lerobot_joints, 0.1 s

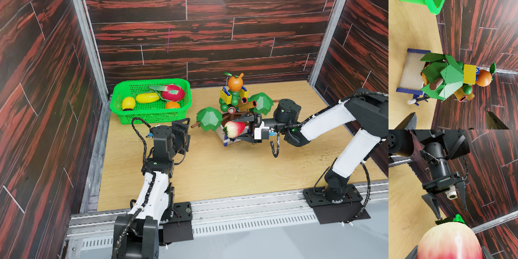R joints 43 85 27 59 -48 -59, 185 32 208, -1 100 1, 50 0 86, 56. L joints -13 23 7 8 20 -91, 240 194 179, 83 -54 -13, 14 -2 99, 74. Camera -462 256 835, 72 -9 -68, -12 -99 0
{"right_j1.pos": 42.7, "right_j2.pos": 84.9, "right_j3.pos": 27.0, "right_j4.pos": 59.1, "right_j5.pos": -48.0, "right_j6.pos": -59.1, "right_grip.pos": 60, "left_j1.pos": -13.3, "left_j2.pos": 22.5, "left_j3.pos": 6.6, "left_j4.pos": 8.3, "left_j5.pos": 19.8, "left_j6.pos": -90.9, "left_grip.pos": 80}

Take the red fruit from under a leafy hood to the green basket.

{"right_j1.pos": 41.8, "right_j2.pos": 86.8, "right_j3.pos": 28.2, "right_j4.pos": 59.4, "right_j5.pos": -49.7, "right_j6.pos": -60.2, "right_grip.pos": 48, "left_j1.pos": -7.3, "left_j2.pos": 19.8, "left_j3.pos": 8.6, "left_j4.pos": -0.8, "left_j5.pos": 37.4, "left_j6.pos": -76.2, "left_grip.pos": 81}
